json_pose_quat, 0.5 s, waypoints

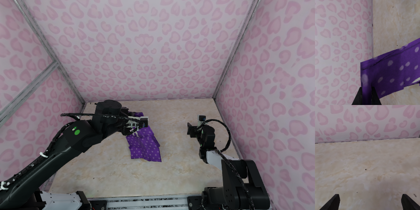R 399 -307 127, 95 5 -32, 3 -100 -8, 81. L 312 43 358, 75 -40 -53, -57 2 -82, 11. Camera -67 -64 832, 67 -1 -74, -3 -100 -2
{"right": {"position": [0.399, -0.307, 0.127], "rotation": [0.042, -0.813, 0.013, -0.581], "gripper": 0.081}, "left": {"position": [0.312, 0.043, 0.358], "rotation": [0.197, -0.540, 0.687, -0.445], "gripper": 0.011}}

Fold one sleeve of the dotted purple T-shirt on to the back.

{"right": {"position": [0.403, -0.303, 0.142], "rotation": [0.069, -0.806, 0.007, -0.588], "gripper": 0.075}, "left": {"position": [0.305, 0.044, 0.399], "rotation": [0.188, -0.508, 0.675, -0.501], "gripper": 0.000}}
